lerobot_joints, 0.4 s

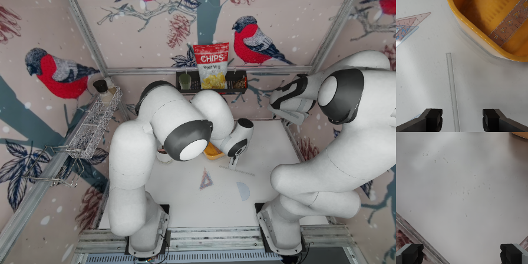R joints -26 0 12 -142 0 141 -103, 459 -415 210, 0 1 -100, 72 70 1, 73. L joints -74 21 15 -133 -12 153 -70, 277 -137 101, -1 0 -100, 91 -41 -1, 38. Camera -210 69 894, 65 0 -76, -1 -100 -1
{"right_j1.pos": -26.1, "right_j2.pos": -0.4, "right_j3.pos": 12.5, "right_j4.pos": -141.8, "right_j5.pos": 0.5, "right_j6.pos": 141.5, "right_j7.pos": -103.2, "right_grip.pos": 94, "left_j1.pos": -73.6, "left_j2.pos": 21.3, "left_j3.pos": 14.6, "left_j4.pos": -132.6, "left_j5.pos": -12.5, "left_j6.pos": 152.6, "left_j7.pos": -69.5, "left_grip.pos": 49}

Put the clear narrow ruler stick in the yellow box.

{"right_j1.pos": -26.1, "right_j2.pos": -0.4, "right_j3.pos": 12.5, "right_j4.pos": -141.8, "right_j5.pos": 0.5, "right_j6.pos": 141.5, "right_j7.pos": -103.2, "right_grip.pos": 95, "left_j1.pos": -76.6, "left_j2.pos": 23.0, "left_j3.pos": 14.9, "left_j4.pos": -132.8, "left_j5.pos": -13.2, "left_j6.pos": 154.6, "left_j7.pos": -76.2, "left_grip.pos": 50}
